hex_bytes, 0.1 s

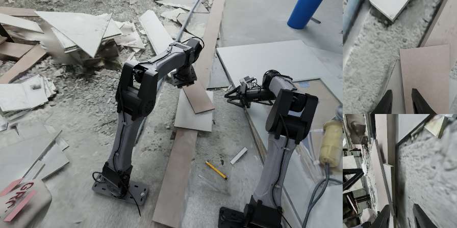R 265 660 580, -81 50 31, 50 86 -8, 35. L 53 618 624, 6 95 32, 96 -14 23, 29. Camera 709, -1 80 59, 100 1 0

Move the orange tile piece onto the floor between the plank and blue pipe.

80481B8188147F4808A057FC80681D8027FB7F5AE3
